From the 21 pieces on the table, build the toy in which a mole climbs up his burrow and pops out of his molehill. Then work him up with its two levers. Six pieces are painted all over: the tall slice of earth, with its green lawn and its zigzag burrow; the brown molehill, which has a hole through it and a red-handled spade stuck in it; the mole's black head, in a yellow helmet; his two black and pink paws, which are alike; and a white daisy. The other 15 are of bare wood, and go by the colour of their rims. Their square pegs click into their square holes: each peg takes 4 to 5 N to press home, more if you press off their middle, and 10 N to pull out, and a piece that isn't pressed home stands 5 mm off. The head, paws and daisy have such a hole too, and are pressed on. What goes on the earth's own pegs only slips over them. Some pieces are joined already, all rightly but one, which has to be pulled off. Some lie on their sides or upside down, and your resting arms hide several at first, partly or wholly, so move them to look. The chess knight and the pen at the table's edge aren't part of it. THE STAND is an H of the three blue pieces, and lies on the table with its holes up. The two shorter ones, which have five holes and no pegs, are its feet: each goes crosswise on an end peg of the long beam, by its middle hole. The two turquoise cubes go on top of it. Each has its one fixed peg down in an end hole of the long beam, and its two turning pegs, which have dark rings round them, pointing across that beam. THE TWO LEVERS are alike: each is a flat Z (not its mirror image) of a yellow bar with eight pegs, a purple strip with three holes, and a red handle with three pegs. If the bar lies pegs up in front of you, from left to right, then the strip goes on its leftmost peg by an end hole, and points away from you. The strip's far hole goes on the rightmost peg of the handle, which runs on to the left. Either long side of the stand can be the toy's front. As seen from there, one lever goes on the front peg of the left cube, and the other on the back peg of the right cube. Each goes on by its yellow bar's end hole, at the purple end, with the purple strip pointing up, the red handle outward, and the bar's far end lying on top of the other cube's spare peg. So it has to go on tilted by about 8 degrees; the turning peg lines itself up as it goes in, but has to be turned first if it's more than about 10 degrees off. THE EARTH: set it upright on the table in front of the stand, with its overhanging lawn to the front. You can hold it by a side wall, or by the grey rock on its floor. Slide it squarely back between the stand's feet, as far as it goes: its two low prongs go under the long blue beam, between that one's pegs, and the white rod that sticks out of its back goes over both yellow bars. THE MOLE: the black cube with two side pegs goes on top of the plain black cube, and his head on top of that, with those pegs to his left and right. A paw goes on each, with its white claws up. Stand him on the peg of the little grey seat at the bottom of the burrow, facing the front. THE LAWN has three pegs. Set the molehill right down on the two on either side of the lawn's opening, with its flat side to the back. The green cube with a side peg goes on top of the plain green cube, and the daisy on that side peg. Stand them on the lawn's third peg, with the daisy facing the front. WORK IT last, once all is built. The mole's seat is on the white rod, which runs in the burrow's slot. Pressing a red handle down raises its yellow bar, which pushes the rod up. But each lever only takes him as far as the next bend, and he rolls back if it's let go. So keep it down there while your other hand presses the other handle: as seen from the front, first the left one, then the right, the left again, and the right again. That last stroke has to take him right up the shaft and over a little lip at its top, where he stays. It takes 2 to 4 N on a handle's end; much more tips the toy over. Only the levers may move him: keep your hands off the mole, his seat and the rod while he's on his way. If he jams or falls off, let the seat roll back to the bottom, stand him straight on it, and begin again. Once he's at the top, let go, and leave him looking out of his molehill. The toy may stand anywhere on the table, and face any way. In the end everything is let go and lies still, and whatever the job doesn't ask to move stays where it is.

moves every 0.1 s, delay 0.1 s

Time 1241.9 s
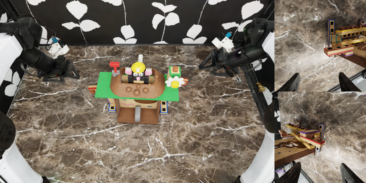C558 R562636352436575515576564507069 L437636343541590512591460489069

hold
hold
hold
hold
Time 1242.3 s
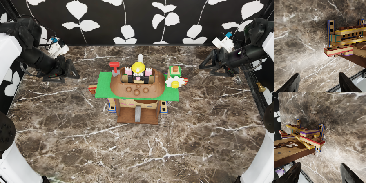C558 R562636353435575516576564507069 L437636344542590512591460488069

hold
hold
L500502500
L500503500
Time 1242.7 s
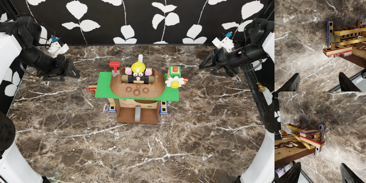C558 R562636353435575516576564507069 L437636344542590513591459488069

L500503500
L500503500
L500502500
L500503500
